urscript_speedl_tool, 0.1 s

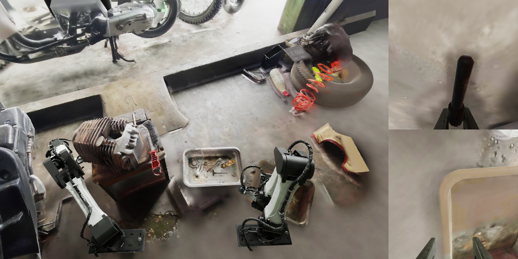R 327 1105 329, 12 97 23, 44 -26 86, 37. L -674 1169 497, -21 97 -10, 78 11 -61, 15. Camera 865, 0 83 56, 100 0 0

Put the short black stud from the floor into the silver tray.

speedl(in_tool([0.000, 0.000, 0.000, 0.00, 0.00, 0.00]), a=5) # right
rq_move(152) # right
speedl(in_tool([-0.009, -0.022, -0.221, 0.10, 0.10, -0.13]), a=5) # left
rq_move(255) # left
